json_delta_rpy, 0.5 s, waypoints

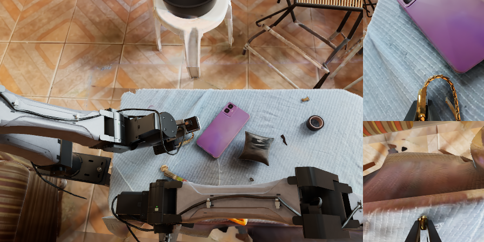R -71 75 13, 0 0 -100, 3 100 0, 9. L 140 106 25, 42 -44 -79, -89 -39 -26, 11. Camera -86 5 718, 35 13 -93, 16 -98 -8

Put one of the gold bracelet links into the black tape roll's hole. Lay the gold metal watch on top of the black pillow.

{"right": {"position": {"x": 14.1, "y": -15.0, "z": 95.0}, "rotation": {"roll": 3.9, "pitch": 1.3, "yaw": -4.7}, "grip": 0.04}, "left": {"grip": 0.03}}
